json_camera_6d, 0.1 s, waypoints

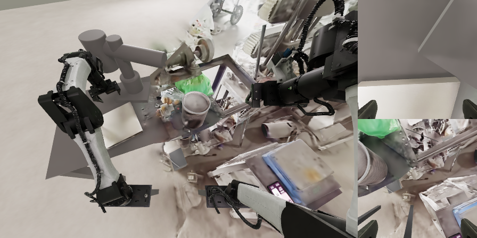R 278 -63 383, 3 5 100, 100 0 -3, 94. L -390 -126 661, -6 40 92, 83 -49 27, 94. Camera 599, 0 -52 -86
{"right": {"position": [0.278, -0.063, 0.383], "rotation": [0.002, -0.999, 0.045, 1.000, 0.001, -0.025], "gripper": 0.094}, "left": {"position": [-0.390, -0.126, 0.661], "rotation": [-0.555, -0.775, 0.302, 0.830, -0.490, 0.266], "gripper": 0.094}}

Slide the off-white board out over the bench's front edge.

{"right": {"position": [0.278, -0.063, 0.383], "rotation": [0.002, -0.999, 0.045, 1.000, 0.001, -0.025], "gripper": 0.094}, "left": {"position": [-0.401, -0.115, 0.681], "rotation": [-0.579, -0.753, 0.314, 0.812, -0.499, 0.301], "gripper": 0.094}}
